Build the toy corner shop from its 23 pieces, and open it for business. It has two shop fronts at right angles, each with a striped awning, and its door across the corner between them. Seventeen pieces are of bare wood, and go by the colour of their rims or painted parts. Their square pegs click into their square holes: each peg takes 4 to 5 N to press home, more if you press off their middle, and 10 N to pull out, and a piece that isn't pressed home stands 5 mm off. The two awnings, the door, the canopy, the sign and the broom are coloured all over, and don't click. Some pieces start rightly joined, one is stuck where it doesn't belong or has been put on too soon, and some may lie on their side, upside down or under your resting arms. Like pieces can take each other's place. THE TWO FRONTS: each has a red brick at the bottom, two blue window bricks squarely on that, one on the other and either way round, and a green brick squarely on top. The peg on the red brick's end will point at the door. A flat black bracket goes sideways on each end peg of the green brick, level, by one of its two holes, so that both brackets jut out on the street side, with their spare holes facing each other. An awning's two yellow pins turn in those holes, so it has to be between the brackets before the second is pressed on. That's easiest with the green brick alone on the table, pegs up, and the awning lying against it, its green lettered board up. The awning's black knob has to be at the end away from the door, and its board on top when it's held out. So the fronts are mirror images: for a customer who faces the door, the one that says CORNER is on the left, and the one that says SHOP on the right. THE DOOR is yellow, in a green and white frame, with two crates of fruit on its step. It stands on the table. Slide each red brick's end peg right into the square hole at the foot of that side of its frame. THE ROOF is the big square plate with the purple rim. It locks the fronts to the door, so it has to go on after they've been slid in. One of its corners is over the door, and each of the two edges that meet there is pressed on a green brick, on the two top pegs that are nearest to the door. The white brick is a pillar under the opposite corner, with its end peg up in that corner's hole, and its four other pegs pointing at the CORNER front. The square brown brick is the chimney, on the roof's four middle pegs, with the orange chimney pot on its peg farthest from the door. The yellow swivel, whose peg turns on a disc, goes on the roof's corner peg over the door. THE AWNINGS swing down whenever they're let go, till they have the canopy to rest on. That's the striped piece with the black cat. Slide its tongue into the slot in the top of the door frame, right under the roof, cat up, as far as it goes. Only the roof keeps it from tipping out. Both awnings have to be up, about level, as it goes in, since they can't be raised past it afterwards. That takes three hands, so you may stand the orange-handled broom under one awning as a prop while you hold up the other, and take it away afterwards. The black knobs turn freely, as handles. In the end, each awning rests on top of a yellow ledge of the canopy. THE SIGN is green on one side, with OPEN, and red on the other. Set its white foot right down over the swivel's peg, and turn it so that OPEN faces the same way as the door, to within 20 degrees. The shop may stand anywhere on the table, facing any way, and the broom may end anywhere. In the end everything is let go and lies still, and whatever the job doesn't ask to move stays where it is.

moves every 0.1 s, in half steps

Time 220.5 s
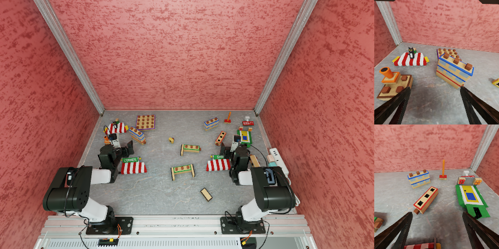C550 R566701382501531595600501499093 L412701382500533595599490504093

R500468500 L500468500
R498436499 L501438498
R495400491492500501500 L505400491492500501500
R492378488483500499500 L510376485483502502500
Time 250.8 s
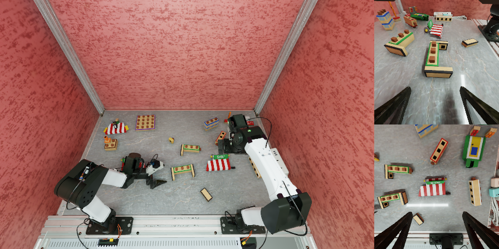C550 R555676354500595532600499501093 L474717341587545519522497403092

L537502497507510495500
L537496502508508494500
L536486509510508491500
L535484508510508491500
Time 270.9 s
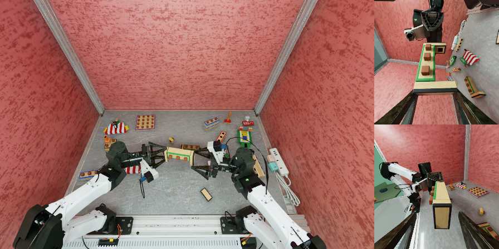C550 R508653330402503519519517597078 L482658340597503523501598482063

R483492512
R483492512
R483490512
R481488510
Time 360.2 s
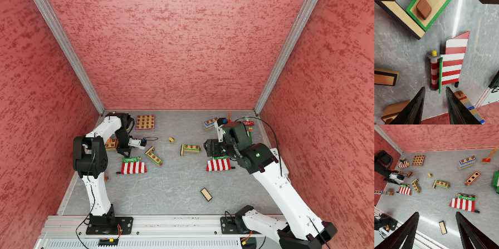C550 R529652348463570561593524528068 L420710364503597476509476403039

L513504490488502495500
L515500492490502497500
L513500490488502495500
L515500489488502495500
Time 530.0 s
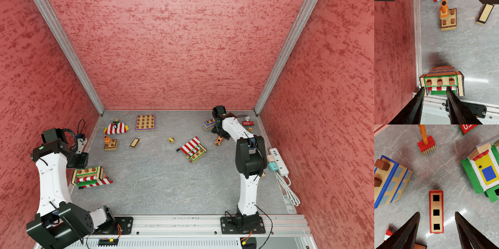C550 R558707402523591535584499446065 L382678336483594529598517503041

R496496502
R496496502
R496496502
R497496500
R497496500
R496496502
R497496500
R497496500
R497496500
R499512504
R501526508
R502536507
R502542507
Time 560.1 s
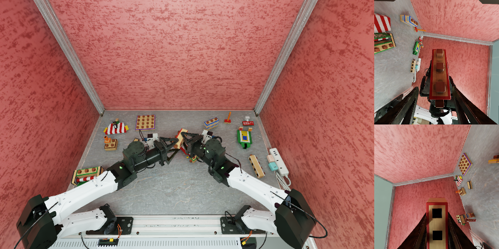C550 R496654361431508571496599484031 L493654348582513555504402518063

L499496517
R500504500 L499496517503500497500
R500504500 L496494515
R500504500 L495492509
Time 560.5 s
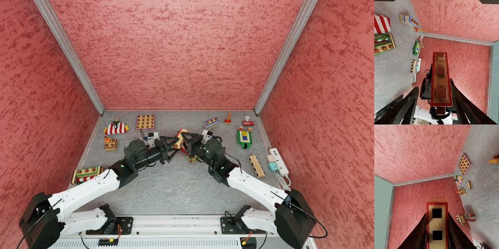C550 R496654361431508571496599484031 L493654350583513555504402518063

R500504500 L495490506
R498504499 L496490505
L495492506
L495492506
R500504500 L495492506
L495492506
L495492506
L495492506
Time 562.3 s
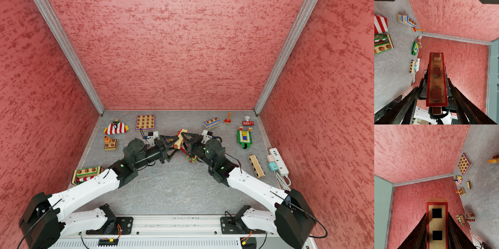C550 R496655361431509571496599484031 L493653350583512555503401517063

L499500502500498500460
L499500502500498500460
L499500502500498500473
L499502502500500500488
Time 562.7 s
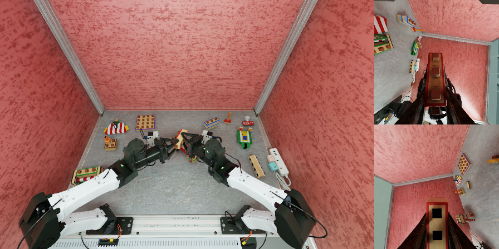C550 R496655361431509571496599484031 L493653350583511555503401517031

L499502502500500500488
L499502502500500500488
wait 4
R498498499500500500535
R498498499500500500535
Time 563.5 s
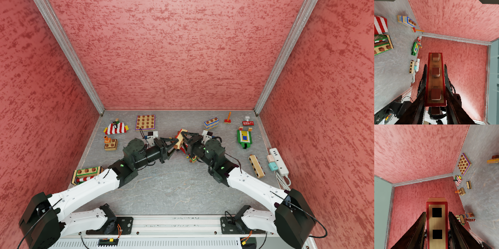C550 R496655361431509571496599484053 L493653351583511555503401517031

R500498500500500500523
L504500495
L504502495
L504502495
R521494478 L504502495
R541492456 L504502495
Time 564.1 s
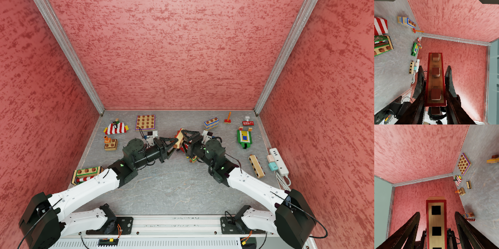C550 R497655360431509571496599484065 L493653351582511555502401516031

R541492456 L504502495
R553494477503504487500 L504502495
R560508500502510473500 L503502497
R565528525499516457500
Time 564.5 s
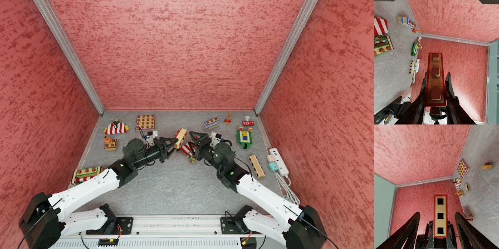C550 R506654358435510575499599485065 L493653351582511555502401516031

R561526536503516450500
R557520545502514447500 L476498482
R556516549502512444500 L450496466
R539518535500506456500 L450496463
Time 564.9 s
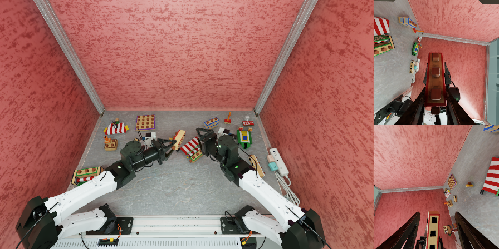C550 R516656365446523581519597485065 L489652349582510556502401516031

R544522534499506455500 L474498475508502515490
R553524536497506451500 L505512491515506528490
R567520545494508445500 L533532504521510541490
R572518545493508442500 L549528513528510544490
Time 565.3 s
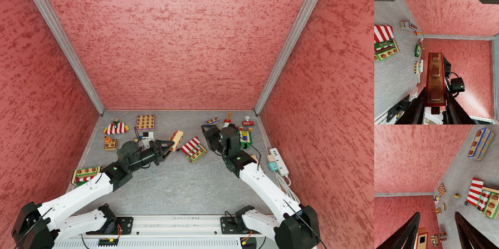C550 R525659373457536583538590481065 L490654348582515555513401508031

R577522538490504443500 L562524513533512545490
R581530534487504440500 L562524516535512545490
R559524520489502454500 L539514512527508533490
R558524515487498456500 L537516512526508532490
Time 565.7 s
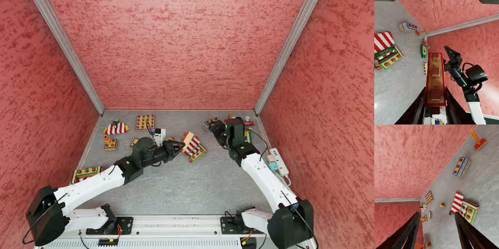C550 R536662379470548582557578475065 L499658350583524551532405493031

R568522515484498453500 L542520512527508533490
R559516513488500461500 L539514509524508528490
R565518510484498460500 L543524507524508530490
R571522505481496458500 L546526507527510533490
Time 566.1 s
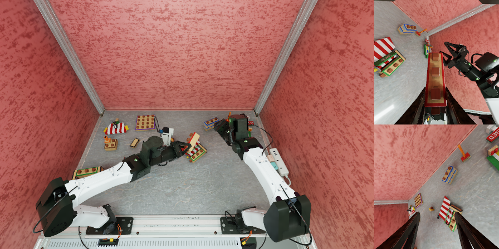C550 R545665382480558579569565470065 L507662351582529550543412480031

R560518506484496463500 L540518508524508528490
R568520502479496462500 L545526506525510529490
R572526498476494460500 L546530504526510532490
R562520497480494465500 L542524506522510526490
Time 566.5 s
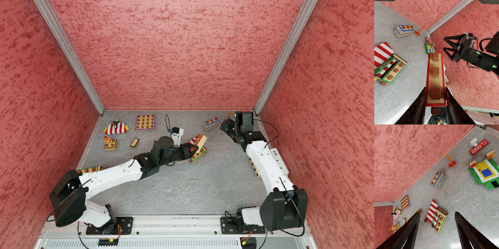C550 R556668384490567573579551465065 L515667351581534548553422467031

R568530494478494466500 L548532501525512529490
R564538488477492468500 L551540501529514534490
R547544490479492475500 L564548498533518538490
R533546491487494481500 L568556494534520541490
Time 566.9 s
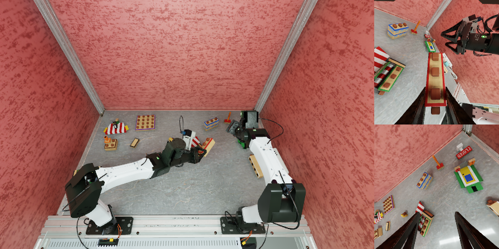C550 R565674384497574567584538462065 L524674351579540546560436452031

R512530492492494488500 L542540496525514529490
R505522491494496492500 L539540496525512529490
R504510495497496495500 L544542495528514531490
R503506497497498495500 L538532498524512525490
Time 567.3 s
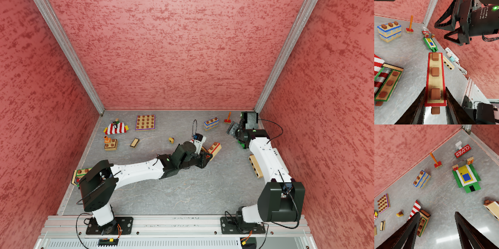C550 R566676383498576565586535463065 L532681350578545545563451440031

R503506497497498495500 L540546489524514528490
R503506497 L541556488526516532490
R503506497 L536542494522512526490
R503506497 L540552486523516529490
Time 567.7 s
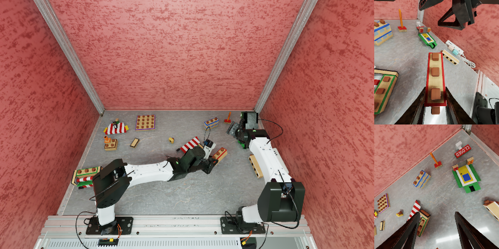C550 R566676383498576565586535463065 L539689347576549543562466429031

R503506497 L538558485524516530490
R503506497 L532546490522514526490
R503506497 L534558484524516528490
R501506496 L533560483524516528490
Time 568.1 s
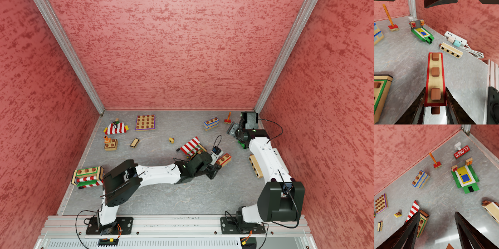C550 R567677383499576565587533463065 L545697345573554542558482421031

R501504496 L531552487522514524490
R500504497 L526552488519512521490
R500502497 L518544491516510518490
R500504497 L517534496514508514490
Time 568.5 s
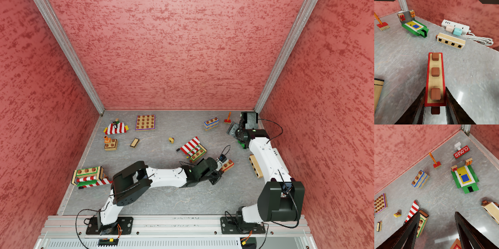C550 R567677383499576565587533463065 L548706342571558541553494416031

R500502497 L517528496512506510490
R500502497 L515520497509504508490
R498502496 L511518499507502504490
L509514502
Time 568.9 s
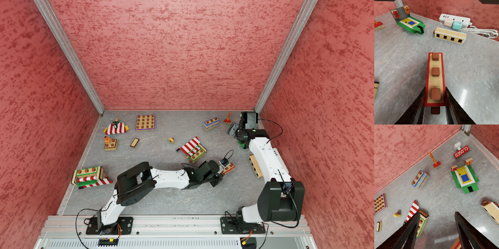C550 R567677383499576565587532463065 L550710341570559541551499414031

L507516504
L506520502
L502526501
L500524500
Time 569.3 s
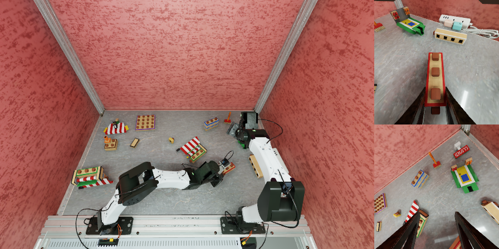C550 R567677383499576565587532463065 L551711342570558542551500414031

L498520499
L498518499
L497518497
L497520497
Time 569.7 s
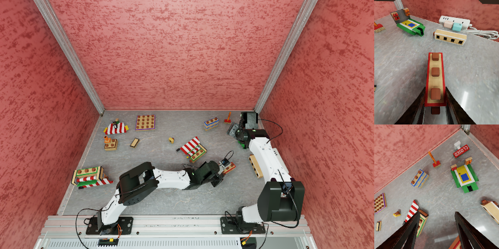C550 R567677383499577564587532463065 L551711342571557542551500414031

L494520498
L494520498
L495520496
L495520496
L494520498499500507490
L494520498
L495520496
L495520496
L495520496
R500498500 L495520496
L494520498
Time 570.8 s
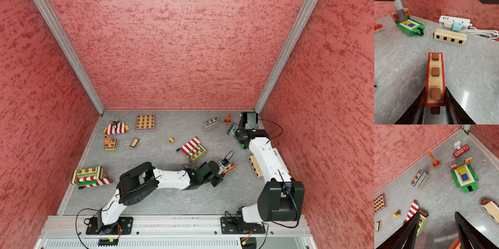C550 R567677383499577564587532463065 L551711342571557542551500414031

R502496501 L495518496
R500496500 L497514497
R500496500 L497510497
R499496502 L496510499
R500496503 L496508499
R500496503 L496508499
R499496502 L496508499
R499496502 L496508499
R500496503 L496508499
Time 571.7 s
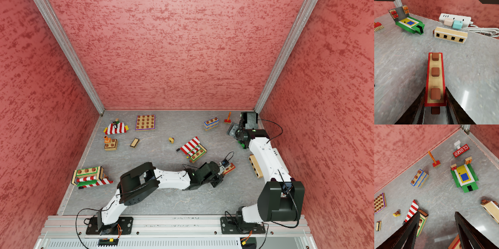C550 R567677383499577564587532462065 L551712341570558542551501414031

R502496501 L496508499
R500496503 L498506499
R499496502
R499496502
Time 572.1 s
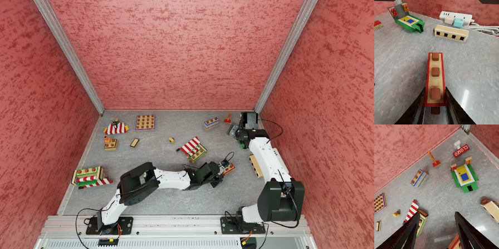C550 R567677383499577564587532462065 L550713341569559542551501414031

R499496502
R500496503
R500496503
R500496503
R499496502
R499496502
R500496503
R500496503 L502506501
R500496503 L502514501500500497490
R499496502 L500516503
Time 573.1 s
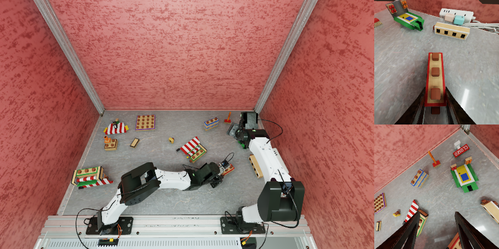C550 R567677383499577564587532462065 L550715341569560541551501414031

R500496503 L502514501
R499496502 L502512501
R499496502 L500510503
R499496502 L499514502
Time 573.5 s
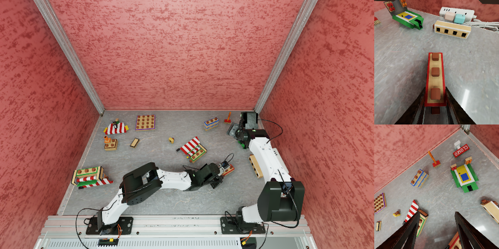C550 R567677383499577564587532462065 L551717341569559542551501414031

R500496503 L497516500
R500496503 L497516500
R499496502 L494518501
R499496502 L494516501
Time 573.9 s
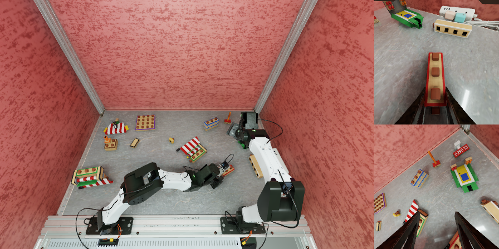C550 R567677383499577564587532462065 L551718342569559542551501414031

R499496502 L494512501
R499496502 L496508499
R499496502 L494506501
R499496502 L494506501
R500496503 L494506501
R500496503 L494506501
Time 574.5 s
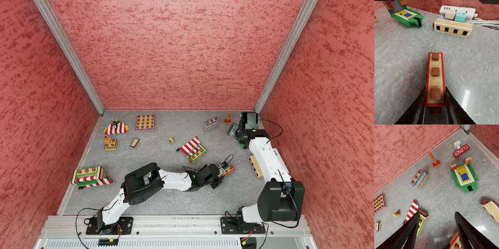C550 R567677383499577564587532462065 L551719342569559542551501414031

R500496503 L493506499
R499496502 L496504499
R499496502
R500496503
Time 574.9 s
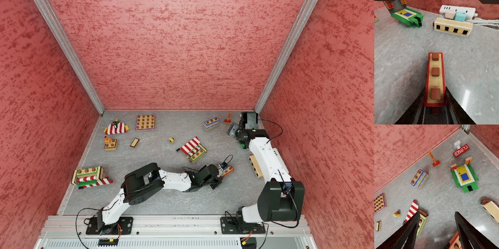C550 R567677383499577564587532462065 L551719341569559542551501414031

R500496503
R499496502
R499496502
R499496502 L498502499498500499528
R500496503 L498502499498500499528
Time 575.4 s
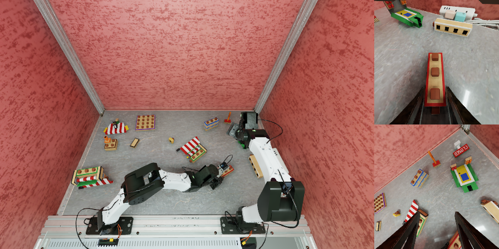C550 R567677383499577564587532462065 L551719341570558542551501414047

R499496502 L498500499500500500519
R500496503
R499496502
R499496502
R492500519504490498505 L481480489
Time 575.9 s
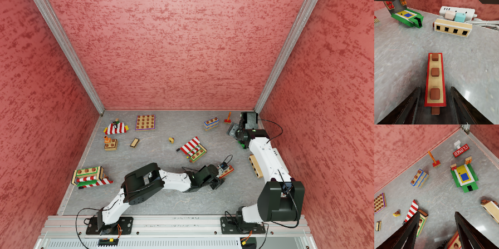C550 R567677383499577564587532462066 L550720341570558542551501414057

R486504535507480495505 L464458478
R486504535507480495500 L467452480
R480502549511474493507 L470414486
R477498556515468492507 L468398489502498494500
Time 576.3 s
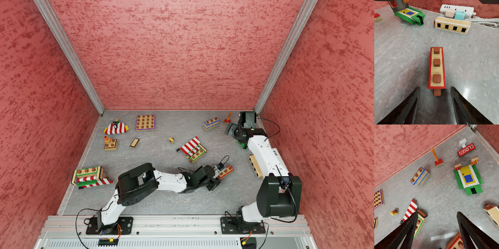C550 R565680386496577563590530469074 L545716339569559542551501414057

R476494560518466491500 L459408487
R474496562518466491506 L457412508499494502500
R473496561519464490506 L457420529497490503500
R473496564522464489500 L453426541495488506500
